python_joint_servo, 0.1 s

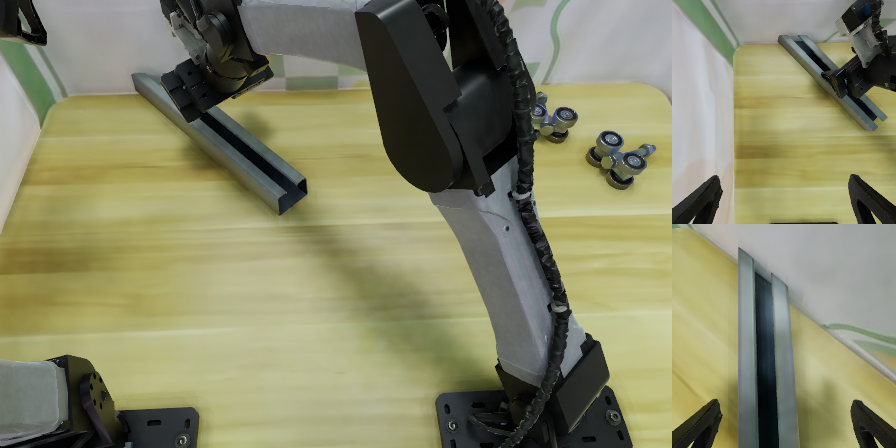R joints 39 131 108 -31 1 0, 455 140 80, 46 36 -81, 63 -78 1, 93. L joints 13 77 98 -83 6 12, 280 275 303, 47 0 -88, -2 -100 -1, 93. Camera -87 -3 554, 54 -4 -84, -5 -100 2
right.servo_j([0.686, 2.292, 1.887, -0.534, 0.010, 0.002])
right.gripper.move(0.093)
left.servo_j([0.227, 1.348, 1.702, -1.443, 0.109, 0.217])
left.gripper.move(0.093)

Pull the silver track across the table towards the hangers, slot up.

right.servo_j([0.705, 2.356, 1.962, -0.539, -0.014, -0.020])
